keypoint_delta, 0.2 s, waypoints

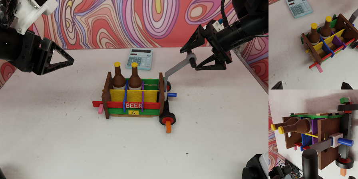R 161 286 438, -69 69 22, 69 72 -8, 74. L -174 201 334, 47 63 62, 79 0 -61, 68. Camera 495, -2 68 74, 100 3 0

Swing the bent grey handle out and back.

R504495499497498498503504499 L500500500503500497496500503
